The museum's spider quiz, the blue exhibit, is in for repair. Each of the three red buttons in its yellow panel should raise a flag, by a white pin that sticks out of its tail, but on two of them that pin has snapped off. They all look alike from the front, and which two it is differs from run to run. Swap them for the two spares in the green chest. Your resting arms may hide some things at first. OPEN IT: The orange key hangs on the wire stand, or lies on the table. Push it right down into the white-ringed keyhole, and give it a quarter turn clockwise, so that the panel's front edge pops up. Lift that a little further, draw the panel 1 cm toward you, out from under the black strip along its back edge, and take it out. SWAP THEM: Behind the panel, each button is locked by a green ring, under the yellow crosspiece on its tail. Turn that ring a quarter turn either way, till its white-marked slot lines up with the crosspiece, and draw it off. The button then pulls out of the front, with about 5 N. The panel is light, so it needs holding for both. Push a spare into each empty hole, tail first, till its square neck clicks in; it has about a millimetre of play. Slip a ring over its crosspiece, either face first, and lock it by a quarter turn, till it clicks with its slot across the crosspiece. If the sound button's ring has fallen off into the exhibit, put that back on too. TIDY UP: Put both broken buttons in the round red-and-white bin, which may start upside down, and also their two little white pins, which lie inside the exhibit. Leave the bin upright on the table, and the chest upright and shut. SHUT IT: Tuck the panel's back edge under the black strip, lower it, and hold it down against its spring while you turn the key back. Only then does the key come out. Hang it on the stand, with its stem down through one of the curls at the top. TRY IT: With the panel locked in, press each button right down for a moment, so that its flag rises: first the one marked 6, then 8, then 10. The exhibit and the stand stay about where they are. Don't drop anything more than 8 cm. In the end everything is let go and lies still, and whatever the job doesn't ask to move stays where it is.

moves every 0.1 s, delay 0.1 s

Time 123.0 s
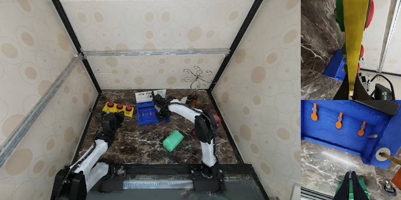C549 R520694369492598516591500542007 L450671371516534593527408529007

R540487491501510503500
R542488491500511503500
R541488492500510503500
R541488492500510503500
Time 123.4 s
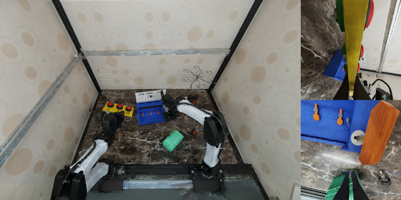C549 R534693367495599515595500531007 L450671371516534593527408529007

R541489492500510503500
R540491491499509503500
R541491492499509503500
R541492492499508503500
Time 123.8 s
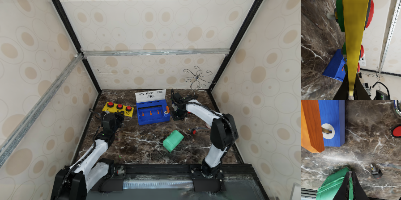C549 R549692368497599516598500517007 L450671371516534593527408529007

R541492491498508502500
R541493491498507502500
R541493492497506502500
R540494492497506502500
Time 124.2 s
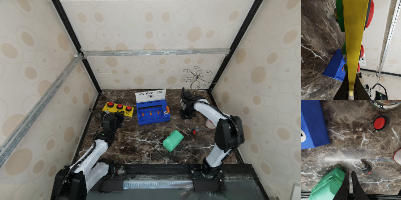C549 R563691368499599514600501504007 L450671371516534593527408529007

R540494492497506502500
R539493493498506502500
R538493494498505502500
R538493495498505502500
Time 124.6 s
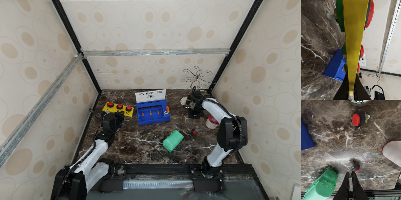C549 R578691368501599510600500491007 L450671371516534593527408529007

R538492497498505502500
R537493500499505502500
R537495501498505502500
R537498500497506502500
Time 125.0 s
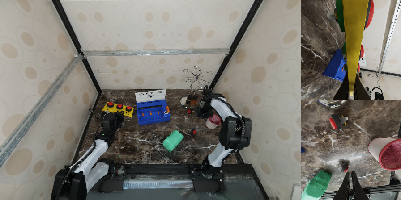C549 R593690369502600509598500480007 L450671371516534593527408529007

R537498501497506502500
R537498501497506502500
R533498500497505502500
R529498498498504502500
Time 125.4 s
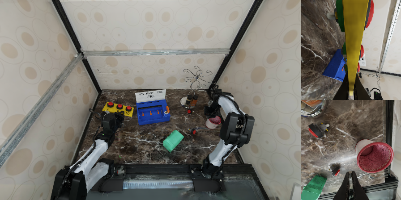C549 R608690370503600505595499469007 L450671371516534593527408529007

R522498497498502501500
R515497497498501501500
R511497498
R509498498499500502500
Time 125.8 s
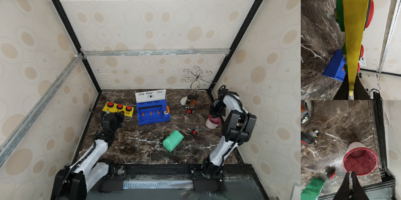C549 R616691371503600504593499463007 L450671371516534593527408529007

R509498497
R508497497499500502500
R506497498499500501500
R505497498
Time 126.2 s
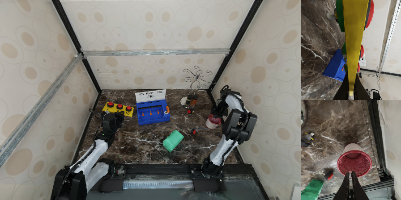C549 R620691371503600503592498460007 L450671371516534593527408529007

R506497497499500501500
R506497497
R503497497
R500497497
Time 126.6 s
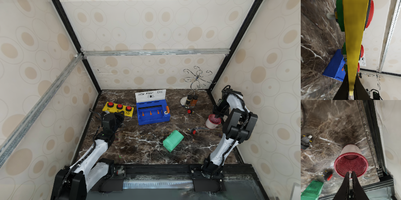C549 R622691371503600502591498458007 L450671371516534593527408529007

R498497496
R498497497
R498497497
R498497497
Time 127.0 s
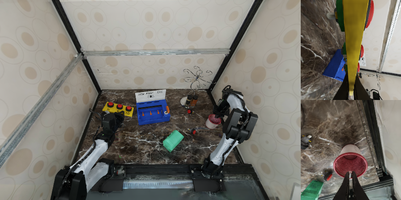C549 R623691371503600502591498459007 L450671371516534593527408529007

R499497498
R499497499
R499497500
R500497501
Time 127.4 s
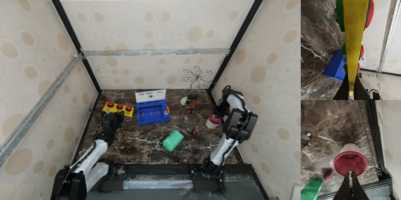C549 R622691370502600501592498460007 L450671371516534593527408529007

R500497501
R500497501
R500498500
hold
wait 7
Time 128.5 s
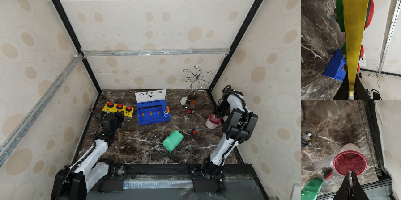C549 R622690370502600501592498460007 L450671371516534593527408529007

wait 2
R499508501
R497516502
R497526502
R498530503500499500500
R500525504
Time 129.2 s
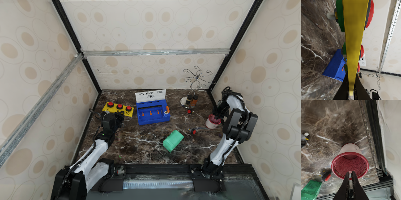C549 R622694370502600501592498460007 L450671371516534593527408529007

R500523506
R500522506
R499523504
R499522503
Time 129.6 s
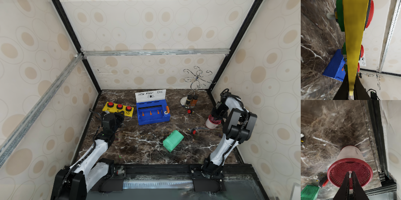C549 R623699370503600503592498460007 L450671371516534593527408529007

R499521502
R498521502
R498522501497500501500
R498524500497500502500
